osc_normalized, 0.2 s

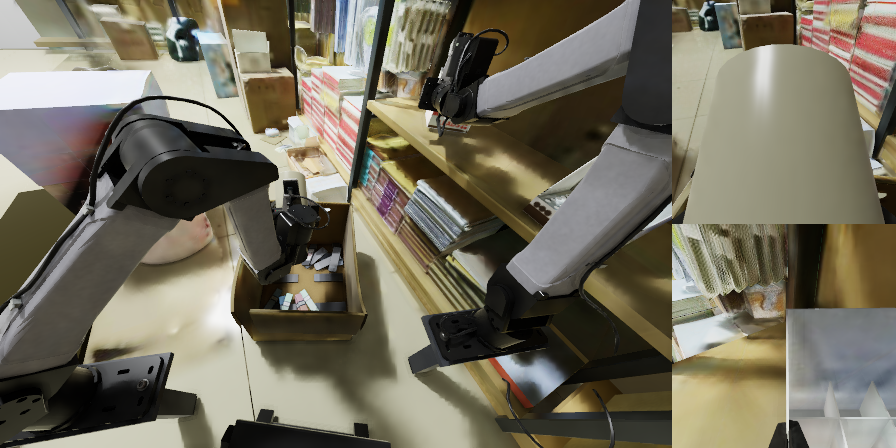R 525 -379 89, 91 -35 -20, -36 -93 1, 2. L 381 20 -150, 99 1 -15, 1 -100 -1, 85. Camera -68 2 277, 64 -16 -75, -15 -98 8

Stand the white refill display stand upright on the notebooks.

[-0.003, 0.003, -0.043, 0.000, 0.000, 0.000, 1.00, 0.000, 0.000, 0.000, 0.000, 0.000, 0.000, 0.03]
